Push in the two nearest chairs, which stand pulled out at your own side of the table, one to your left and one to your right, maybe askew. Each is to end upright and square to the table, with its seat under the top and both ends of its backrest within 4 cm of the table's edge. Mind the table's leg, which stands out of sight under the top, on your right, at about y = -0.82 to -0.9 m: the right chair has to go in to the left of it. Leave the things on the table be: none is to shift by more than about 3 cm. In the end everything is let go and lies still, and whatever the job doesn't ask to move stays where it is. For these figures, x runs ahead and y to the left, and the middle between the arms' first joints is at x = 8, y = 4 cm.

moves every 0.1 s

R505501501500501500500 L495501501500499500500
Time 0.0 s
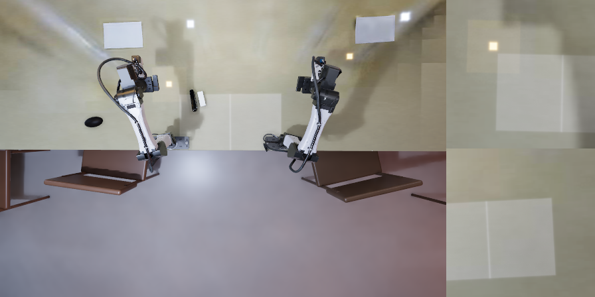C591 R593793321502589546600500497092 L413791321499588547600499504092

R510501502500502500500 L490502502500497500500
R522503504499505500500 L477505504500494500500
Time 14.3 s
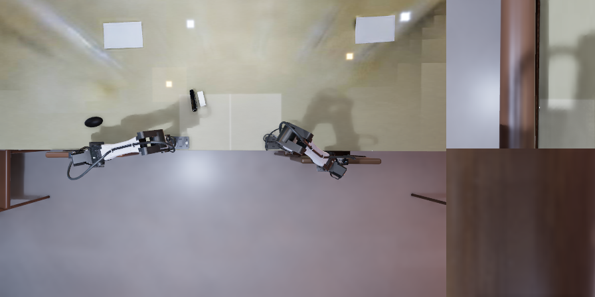C591 R635860229533594499502498400031 L340825235452588499498500600076

R519478547511483486490 L500497500
R518478546511482486490
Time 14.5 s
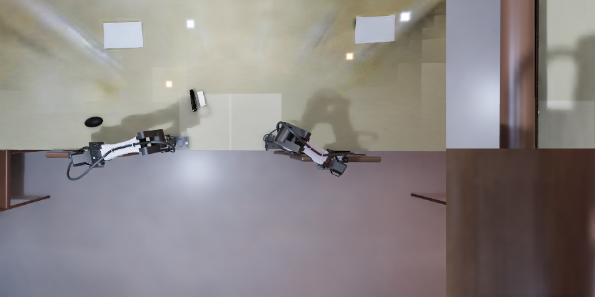C591 R635860232533594499502498400031 L340825235451587499498500600076

R519478544512483486490
R519478544513483486490
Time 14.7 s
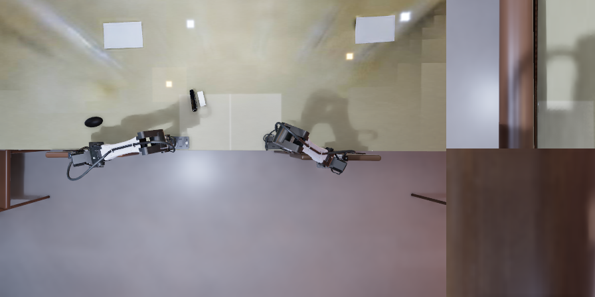C591 R635860233533594499502498400031 L340825235451587499499500600076

R519477544514485486490
R519477545516486486490
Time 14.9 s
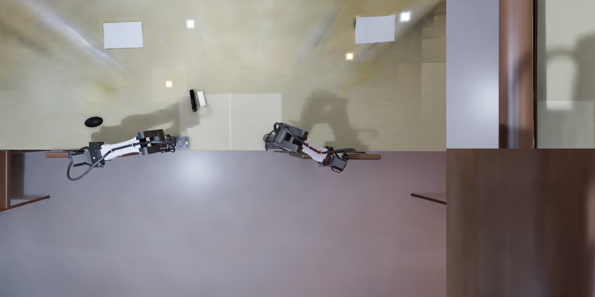C591 R635860235533595499501498400031 L340825235451587500499500600076

R519477545519488487490
R519477545521490487490
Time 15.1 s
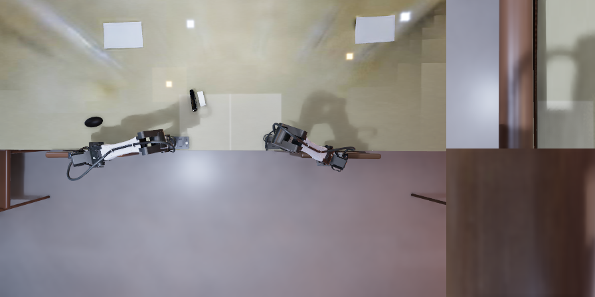C591 R634860236532595499501499400031 L340825235451587500498500600076

R516480545523492488490
R513483547524493490490
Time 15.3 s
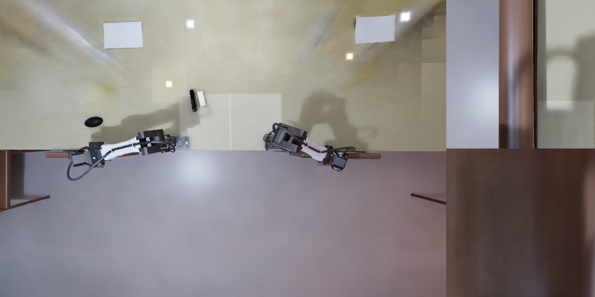C591 R634860236532595499501499400031 L340825235451587500498500600076

R508489548525493492490
R503495548525493495490
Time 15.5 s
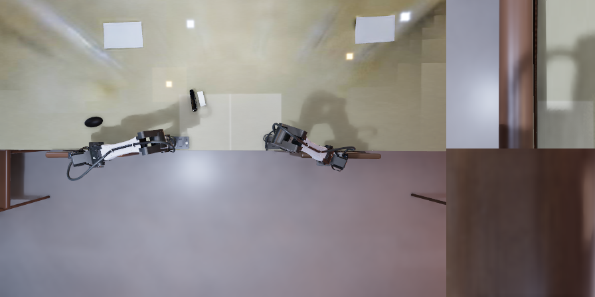C591 R634860236532595499500498400031 L340825235451587500498500600076

R504494548525493494490
R505493548525493494490
R505494548525493494490
R505494548525493494490
R505493548525493494490
R505493548525493494490
R505493548525493494490
R505493548525493494490
R504495535519495495490
R503497523512497496490
R502498511506499497540
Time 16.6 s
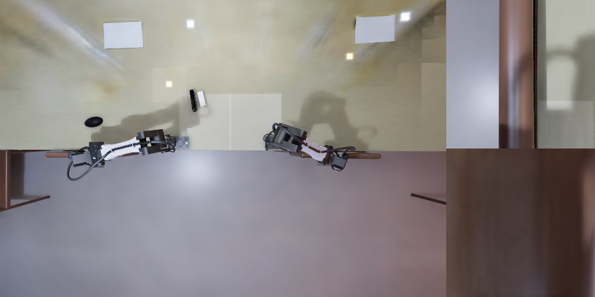C591 R634860236533595500500499400037 L340825235451587500498500600076

R500500500501501499540
R499500498500501500532
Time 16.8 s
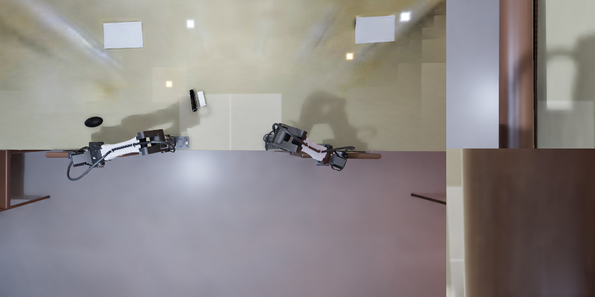C591 R634860238533595502501502400070 L340825235451587500498500600076

R499499495498501500506
R497491496
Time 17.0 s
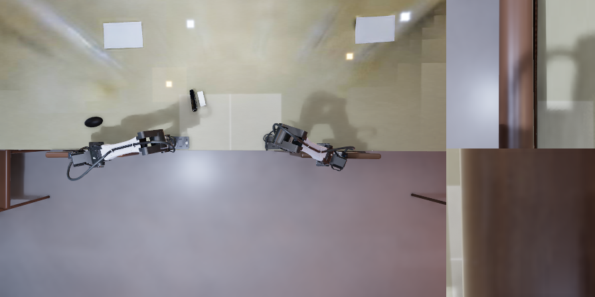C591 R634861238532595502501502400074 L340825235451587500498500600076

R494484496
R490466496497500498500
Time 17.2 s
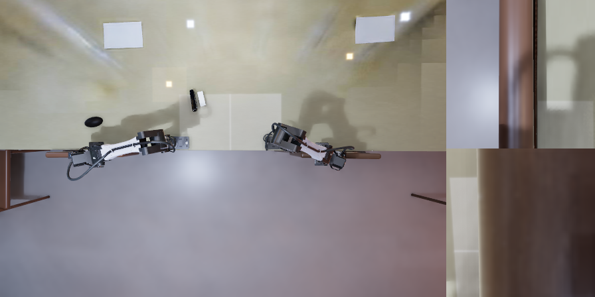C591 R630860239528596504501504400074 L340825235451587500498500600076

R492449493496500496500
R494433490495500493500
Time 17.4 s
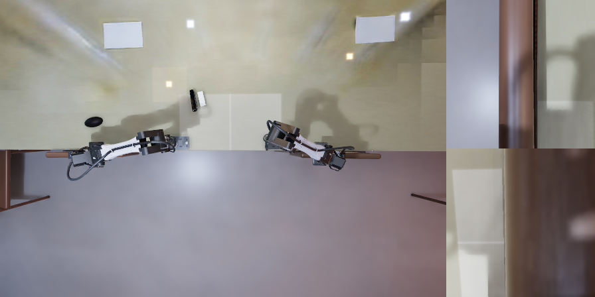C591 R627853239527596504500504400074 L340825235451587500498500600076

R493428490495500492500
R491430491496499493500
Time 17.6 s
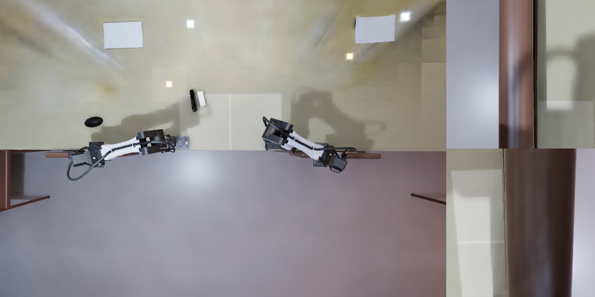C591 R624842238527596502498503400074 L340825235451587500498500600076

R492434493496498493500
R495448495496497493500
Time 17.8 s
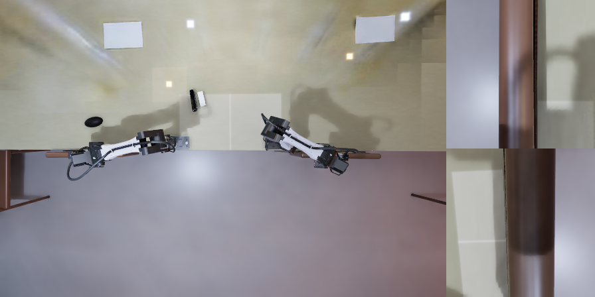C591 R622833237528596502498502400074 L340825235451587500498500600076

R497459496496497494500
R498474497497498495500
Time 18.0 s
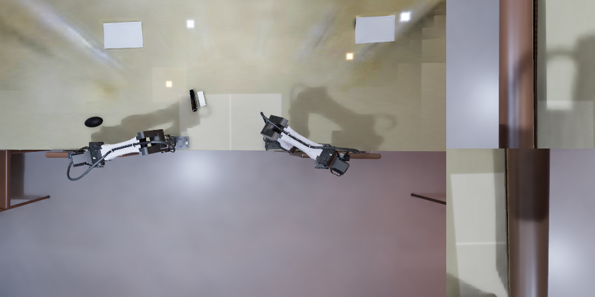C591 R622829237530596501499502400074 L340825235451587500498500600076

R501482497498499495500
R501488498498499496500
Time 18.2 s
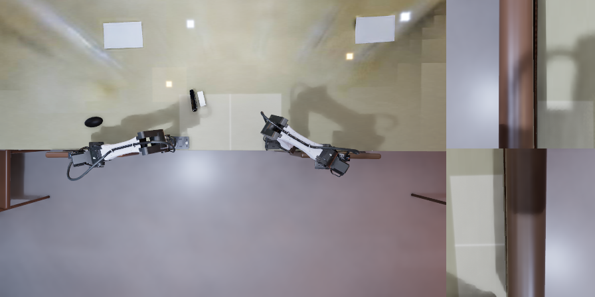C591 R622828237530595501500502400074 L340825235451587500498500600076

R501488499498499496500
R501488498498499496500
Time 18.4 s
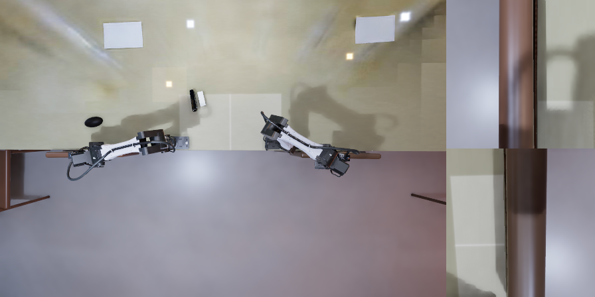C591 R622828237530595501500502400074 L340825235451587500498500600076

R501488498498499496500
R501490499498499497500
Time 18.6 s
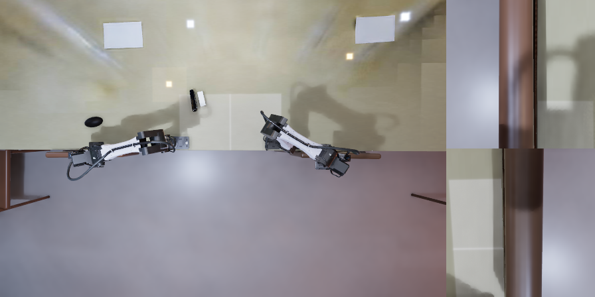C591 R622826236532595501500501400074 L340825235451587500498500600076

R500495500
R500498500
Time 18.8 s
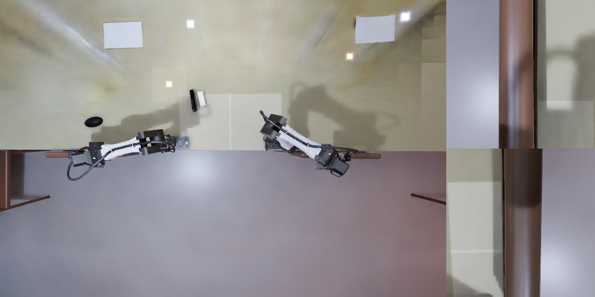C591 R622825236533594500501500400074 L340825235451587500498500600076

hold
hold
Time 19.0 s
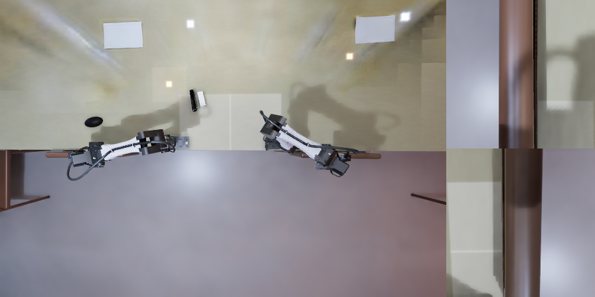C591 R622825236533594500501500400074 L340825235451587500498500600076

hold
hold
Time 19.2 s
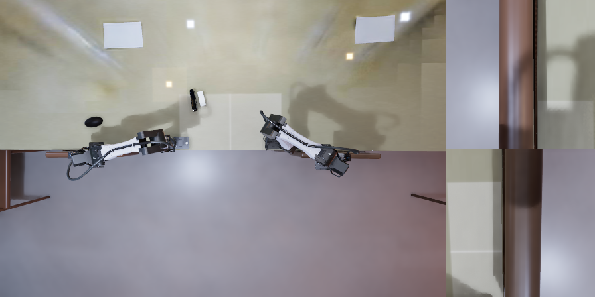C591 R622825236533594500501500400074 L340825235451587500498500600076

hold
hold
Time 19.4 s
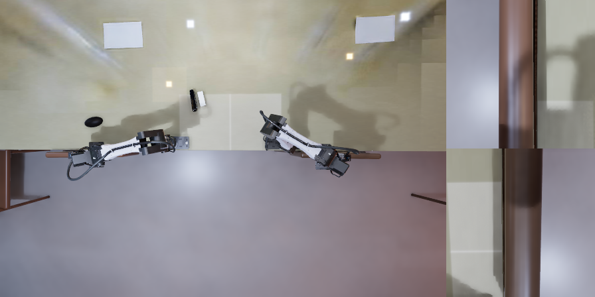C591 R622825236533594500501500400074 L340825235451587500498500600076

hold
hold
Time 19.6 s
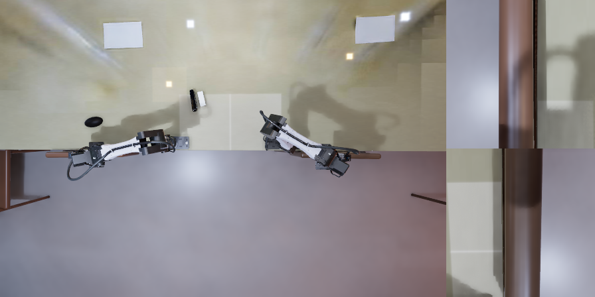C591 R622825236533594500501500400074 L340825235451587500498500600076

hold
hold
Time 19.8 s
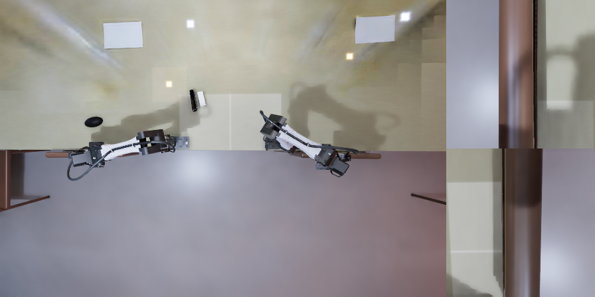C591 R622825236533594500501500400074 L340825235451587500498500600076

hold
hold
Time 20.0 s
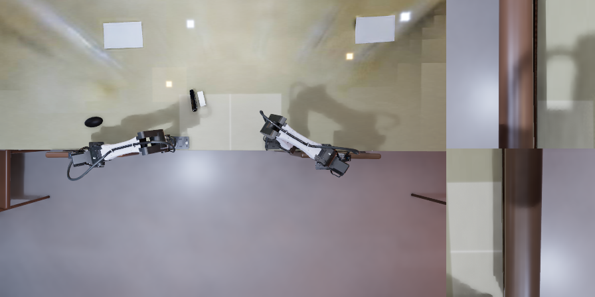C591 R622825236533594500501500400074 L340825235451587500498500600076

done
